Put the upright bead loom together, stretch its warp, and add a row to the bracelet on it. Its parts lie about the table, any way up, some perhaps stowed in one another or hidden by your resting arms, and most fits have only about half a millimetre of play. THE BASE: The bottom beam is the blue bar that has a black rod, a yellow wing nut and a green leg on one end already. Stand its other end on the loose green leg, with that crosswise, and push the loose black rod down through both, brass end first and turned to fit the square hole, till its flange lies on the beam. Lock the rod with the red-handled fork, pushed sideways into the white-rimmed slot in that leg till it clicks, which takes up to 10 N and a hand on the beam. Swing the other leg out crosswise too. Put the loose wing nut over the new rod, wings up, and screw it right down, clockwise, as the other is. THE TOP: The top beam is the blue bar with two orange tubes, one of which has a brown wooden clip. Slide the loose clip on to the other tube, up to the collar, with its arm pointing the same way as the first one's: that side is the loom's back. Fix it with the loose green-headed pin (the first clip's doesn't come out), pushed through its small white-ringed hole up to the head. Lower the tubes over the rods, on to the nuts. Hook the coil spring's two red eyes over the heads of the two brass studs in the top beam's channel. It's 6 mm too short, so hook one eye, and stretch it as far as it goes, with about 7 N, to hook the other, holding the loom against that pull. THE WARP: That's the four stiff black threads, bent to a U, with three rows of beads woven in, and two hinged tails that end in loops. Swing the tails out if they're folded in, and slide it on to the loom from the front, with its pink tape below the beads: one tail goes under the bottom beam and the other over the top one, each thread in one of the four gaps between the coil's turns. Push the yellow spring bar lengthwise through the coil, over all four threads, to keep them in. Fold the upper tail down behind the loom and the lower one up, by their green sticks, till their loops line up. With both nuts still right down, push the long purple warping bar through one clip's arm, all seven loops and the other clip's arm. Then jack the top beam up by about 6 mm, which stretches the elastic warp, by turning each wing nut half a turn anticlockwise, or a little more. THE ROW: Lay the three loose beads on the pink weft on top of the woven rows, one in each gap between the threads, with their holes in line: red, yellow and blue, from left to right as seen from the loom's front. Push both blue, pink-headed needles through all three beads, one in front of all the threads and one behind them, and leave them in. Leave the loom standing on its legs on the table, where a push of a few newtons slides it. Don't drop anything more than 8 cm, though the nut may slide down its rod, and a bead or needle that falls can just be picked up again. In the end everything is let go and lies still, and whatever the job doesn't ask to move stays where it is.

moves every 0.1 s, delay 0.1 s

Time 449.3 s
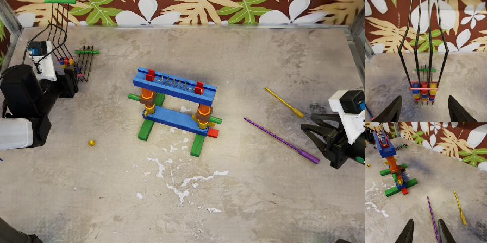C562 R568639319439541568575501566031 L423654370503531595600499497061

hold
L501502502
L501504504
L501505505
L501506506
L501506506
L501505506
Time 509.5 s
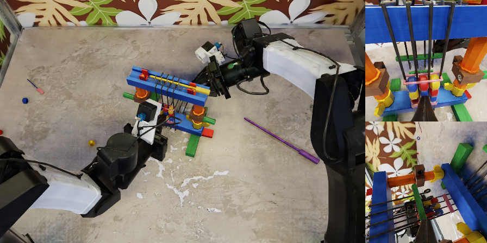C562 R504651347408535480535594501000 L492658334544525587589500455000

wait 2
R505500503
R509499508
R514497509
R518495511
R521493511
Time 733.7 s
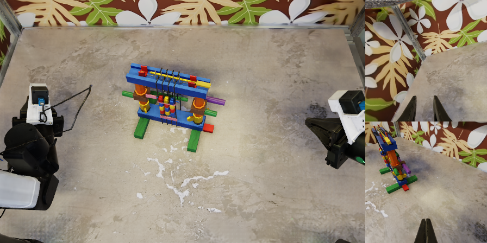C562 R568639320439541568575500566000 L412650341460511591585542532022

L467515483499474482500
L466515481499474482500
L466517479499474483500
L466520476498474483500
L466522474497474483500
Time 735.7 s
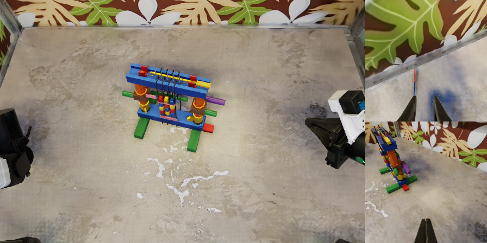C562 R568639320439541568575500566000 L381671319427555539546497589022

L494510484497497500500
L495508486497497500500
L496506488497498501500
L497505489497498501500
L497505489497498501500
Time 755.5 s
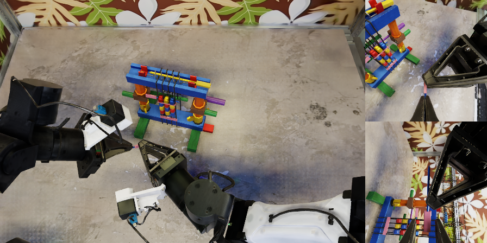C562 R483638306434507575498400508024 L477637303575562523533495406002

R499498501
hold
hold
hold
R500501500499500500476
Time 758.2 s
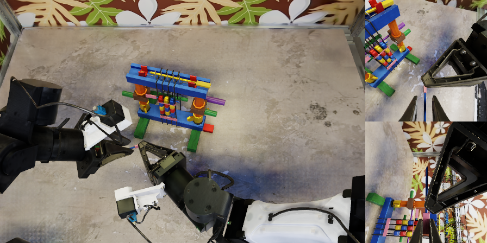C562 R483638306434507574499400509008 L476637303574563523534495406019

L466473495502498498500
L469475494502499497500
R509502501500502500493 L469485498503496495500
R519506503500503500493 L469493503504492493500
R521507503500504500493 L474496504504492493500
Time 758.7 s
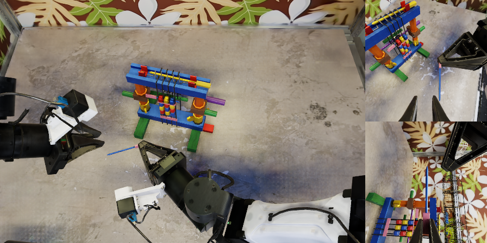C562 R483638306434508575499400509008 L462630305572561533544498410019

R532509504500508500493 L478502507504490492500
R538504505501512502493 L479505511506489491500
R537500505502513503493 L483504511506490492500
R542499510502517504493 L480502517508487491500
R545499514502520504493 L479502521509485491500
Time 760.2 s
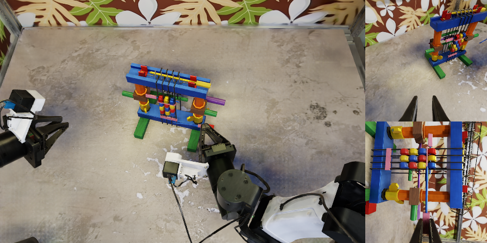C562 R516648323476509597500400509008 L440640319559543569576499435019

R508496512501507501493 L500497500
R507497510501505501493
R506500509501504500493
R505502509500504499493
R503500509500503500493
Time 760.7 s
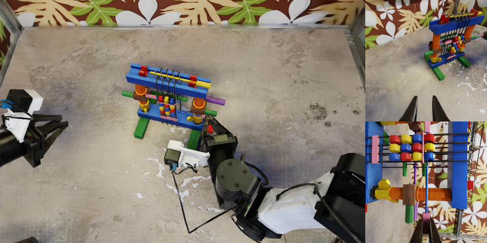C562 R518648328481508598502400508008 L440639319560541569576499434019

R502498509
R503500506
R502503502
R501503500
R500503499
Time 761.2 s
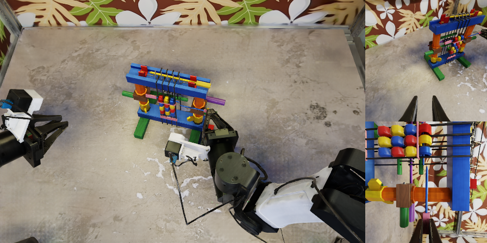C562 R519647331484507599503400507008 L440639319560541569576499435019

R500503499
R500503499
R500503499
R500503499
R501502500
R501502500
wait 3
R499501501
R498501502
R496500503
R495498504
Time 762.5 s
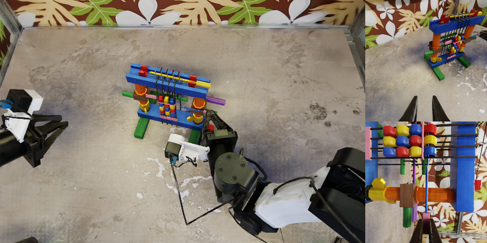C562 R519648331484508598502400508008 L440639319560541569576499435019

R495497505
R495497504
R495498504
R495497505
R496497504
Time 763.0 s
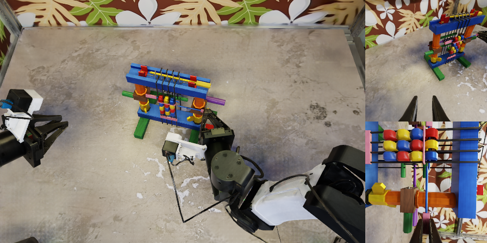C562 R517648332484508598502400509008 L440639319560541569576499435019

R498497503
R499497502
R499498502
R499498502
R499497502
R499497501
R500497501
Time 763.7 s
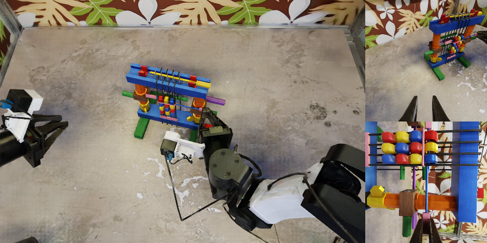C562 R517648333484508598502400508008 L440639319560541569576499435019

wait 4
R498498500
R495498501
R494498501
R494499502
R494502501
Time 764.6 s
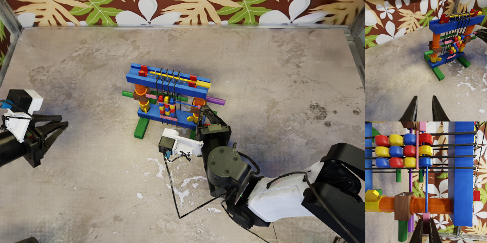C562 R516647334484507598503400508008 L440639319560541569576499435019

R493503501
R493503501
R493503501
R494503501
R494503501
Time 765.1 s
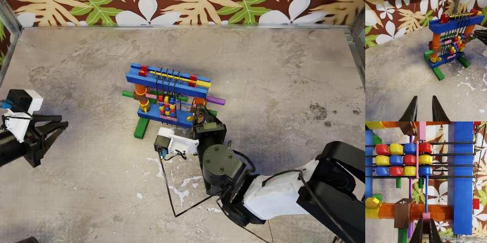C562 R513647334483507598503400508008 L440639319560541569576499435019

R494503501
R494503501
R497503500
R500503499
R501503499
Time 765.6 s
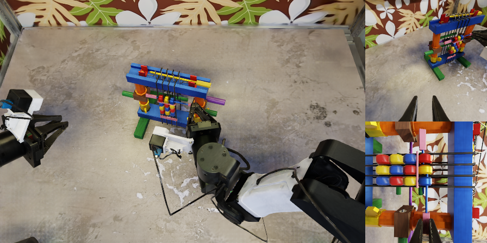C562 R510647335482507598503400508008 L440639319560541569576499435019

R501503499
R501503499
R502503499
R502502499
R502502499
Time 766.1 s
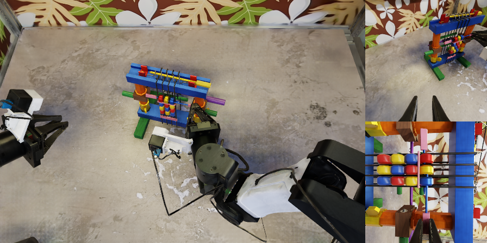C562 R510647335483507598502400508008 L440639319560541569576499435019

R501501500
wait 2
R498501500
R496501501
R494501502
R492499502
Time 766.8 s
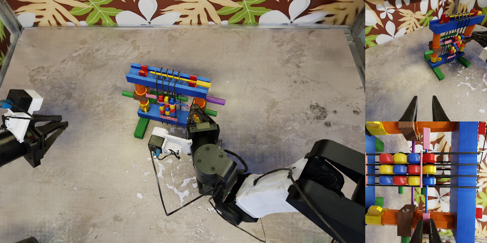C562 R510648335484508598502400508008 L440639319560541569576499435019

R492499502
R492499502
R491499502
R491499502
R491499503
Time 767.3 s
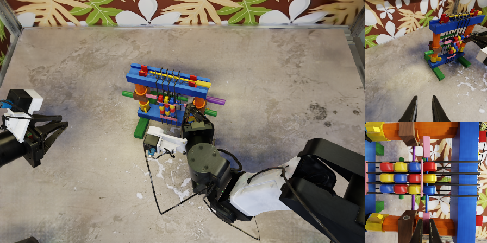C562 R507648336485508599502400508008 L440639319560541569576499435019

R491499502
R492499503
R492499503
R494499502
R496499501
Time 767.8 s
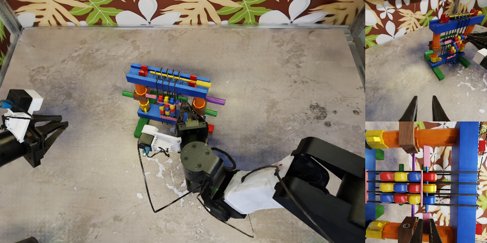C562 R505648336485508599502400508008 L440639319560541569576499435019

R497499501
R498499501
R498499501
R498499501
R498499501
R498499501
R499499501
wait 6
R499499499500499500523
R500499500500499500523
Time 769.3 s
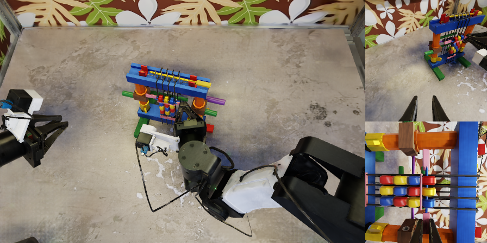C562 R504648336484508598502400508010 L440639319560541569576499435019

R500499500500500500518
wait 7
R501499494
R502499487
R503499482
R505498477
R507493473
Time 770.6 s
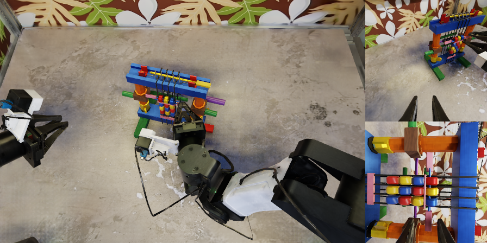C562 R503649334483509598501400509029 L440639319560541569576499435019

R510489473
R510488474
R510493482
R510496485
R510499486
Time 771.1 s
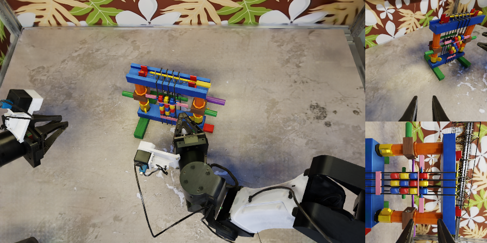C562 R504645325482507598503400508029 L440639319560541569576499435019

R509499484
R508497485
R509498487
R509498488
R509499488
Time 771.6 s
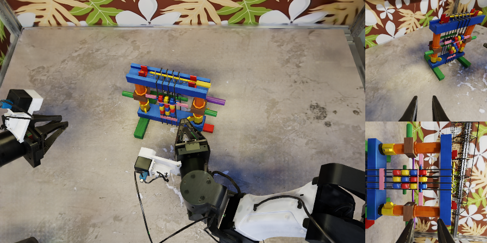C562 R504644321482507598503400508029 L440639319560541569576499435019

R508499489
R508500491
R508501494
R507501495
R506501496
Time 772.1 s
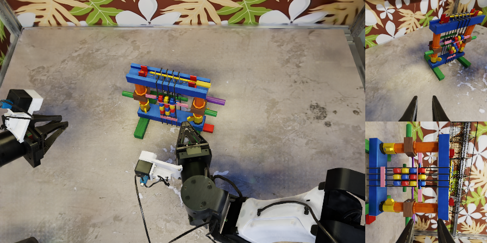C562 R505643319483507598503400508029 L440639319560541569576499435019

R506501496
R506501496
R505501496
R503500498
hold
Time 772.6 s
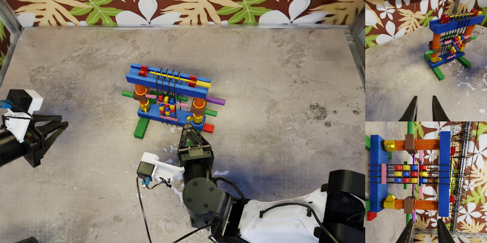C562 R506644318484508598502400508029 L440639319560541569576499435019

hold
hold
hold
hold
hold
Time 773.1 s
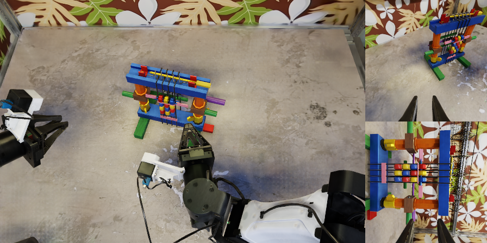C562 R507644318484508598502400508029 L440639319560541569576499435019

hold
hold
hold
hold
hold
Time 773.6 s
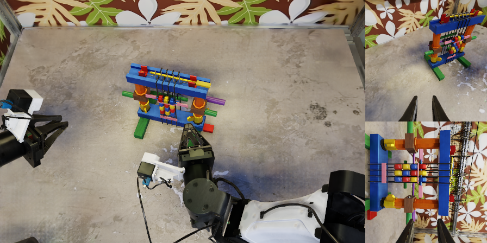C562 R507644318484508598502400508029 L440639319560541569576499435019

hold
hold
hold
hold
hold
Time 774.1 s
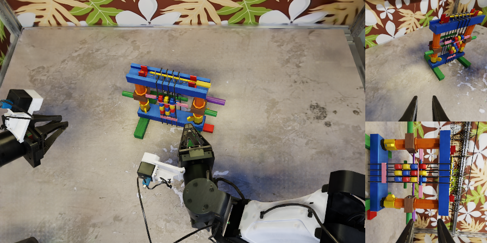C562 R507644318484508598502400508029 L440639319560541569576499435019

done
